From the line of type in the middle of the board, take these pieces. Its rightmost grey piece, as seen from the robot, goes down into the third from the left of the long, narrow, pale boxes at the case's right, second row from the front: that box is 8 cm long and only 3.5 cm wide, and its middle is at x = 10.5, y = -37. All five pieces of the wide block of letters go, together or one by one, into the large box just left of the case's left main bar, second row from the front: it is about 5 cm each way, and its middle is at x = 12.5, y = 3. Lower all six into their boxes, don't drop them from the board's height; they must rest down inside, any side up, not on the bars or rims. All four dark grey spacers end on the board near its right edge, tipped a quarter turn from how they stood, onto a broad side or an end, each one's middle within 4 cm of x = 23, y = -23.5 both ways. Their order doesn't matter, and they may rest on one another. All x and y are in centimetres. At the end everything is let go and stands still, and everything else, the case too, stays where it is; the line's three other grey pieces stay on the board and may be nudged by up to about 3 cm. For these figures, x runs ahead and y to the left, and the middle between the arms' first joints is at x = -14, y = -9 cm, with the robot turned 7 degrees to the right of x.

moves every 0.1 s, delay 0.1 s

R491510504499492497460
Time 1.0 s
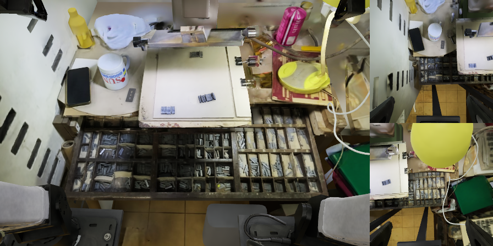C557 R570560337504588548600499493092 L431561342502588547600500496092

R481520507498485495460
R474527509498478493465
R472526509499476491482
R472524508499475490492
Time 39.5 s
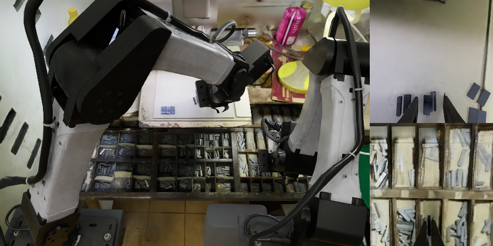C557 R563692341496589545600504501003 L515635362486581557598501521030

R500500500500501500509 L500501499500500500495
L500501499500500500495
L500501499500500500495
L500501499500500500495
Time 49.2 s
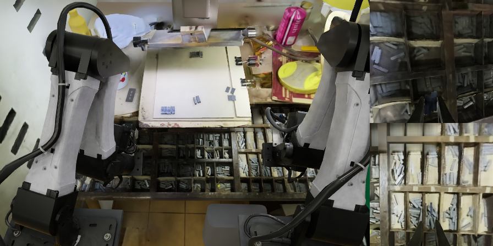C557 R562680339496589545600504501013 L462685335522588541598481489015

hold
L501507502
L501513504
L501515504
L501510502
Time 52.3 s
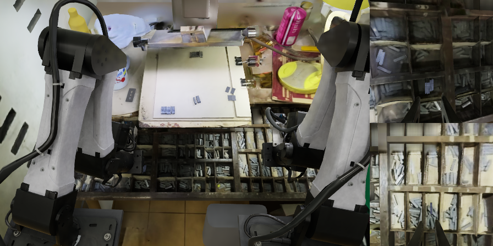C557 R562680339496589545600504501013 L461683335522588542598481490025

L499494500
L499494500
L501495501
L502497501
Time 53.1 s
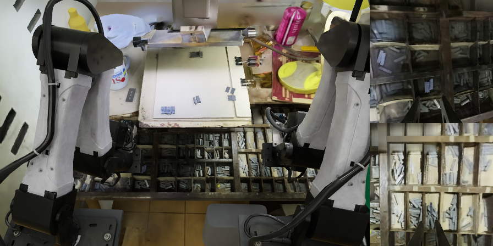C557 R562680339496589545600504501013 L461682335523588542597480488025

hold
hold
hold
hold
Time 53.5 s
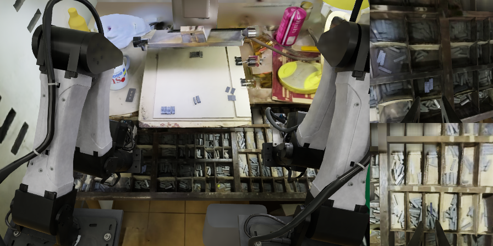C557 R562680339496589545600504501013 L461682335523588542597480488025

hold
hold
hold
hold
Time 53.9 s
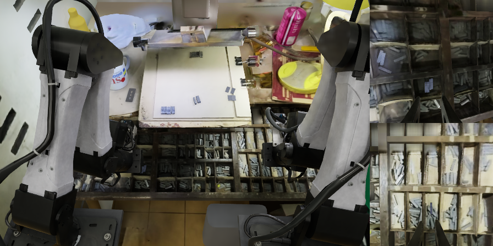C557 R562680339496589545600504501013 L461682335523588542597480488025

hold
hold
hold
hold
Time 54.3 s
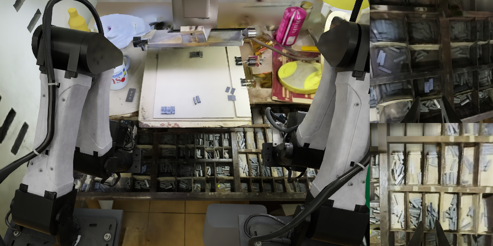C557 R562680339496589545600504501013 L461682335523588542597480488025

done
